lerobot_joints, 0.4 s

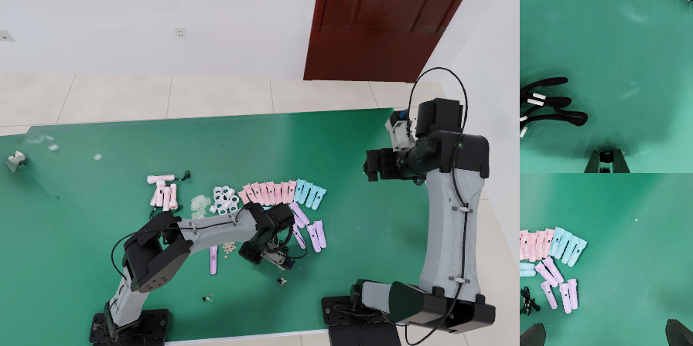R joints -14 77 98 -85 -7 -11, 270 -354 315, 45 1 -89, -1 -100 -2, 92. L joints -63 122 86 -55 0 60, 175 -39 13, -1 1 -100, -83 55 2, 11. Camera -85 -31 900, 52 -3 -85, -7 -100 0
{"right_j1.pos": -13.8, "right_j2.pos": 76.7, "right_j3.pos": 98.0, "right_j4.pos": -85.1, "right_j5.pos": -7.1, "right_j6.pos": -11.4, "right_grip.pos": 100, "left_j1.pos": -63.0, "left_j2.pos": 122.5, "left_j3.pos": 86.4, "left_j4.pos": -55.0, "left_j5.pos": 0.4, "left_j6.pos": 60.5, "left_grip.pos": 12}

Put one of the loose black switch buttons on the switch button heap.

{"right_j1.pos": -13.8, "right_j2.pos": 76.7, "right_j3.pos": 98.0, "right_j4.pos": -85.1, "right_j5.pos": -7.1, "right_j6.pos": -11.4, "right_grip.pos": 100, "left_j1.pos": -62.5, "left_j2.pos": 122.4, "left_j3.pos": 87.2, "left_j4.pos": -55.5, "left_j5.pos": 0.1, "left_j6.pos": 61.7, "left_grip.pos": 8}
